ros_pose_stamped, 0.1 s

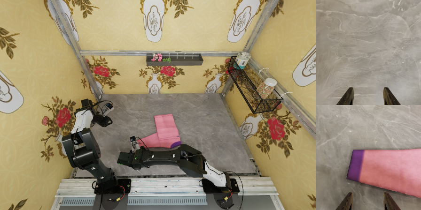R 200 174 48, 69 9 -72, 28 -95 15, 40. L 371 387 125, 41 -27 -87, -55 -83 0, 40. Camera -122 50 877, 64 0 -77, -1 -100 0
right_pose: {position: {x: 0.1996, y: 0.1738, z: 0.0484}, orientation: {x: 0.912, y: 0.162, z: 0.375, w: 0.015}}
right_gripper: {position: 0.0401}
left_pose: {position: {x: 0.3707, y: 0.3872, z: 0.1252}, orientation: {x: 0.926, y: -0.279, z: 0.242, w: 0.075}}
left_gripper: {position: 0.0397}

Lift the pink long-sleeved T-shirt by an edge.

right_pose: {position: {x: 0.2107, y: 0.1932, z: 0.0607}, orientation: {x: 0.893, y: 0.097, z: 0.439, w: -0.015}}
right_gripper: {position: 0.0404}
left_pose: {position: {x: 0.3707, y: 0.3871, z: 0.1253}, orientation: {x: 0.926, y: -0.279, z: 0.242, w: 0.075}}
left_gripper: {position: 0.0400}
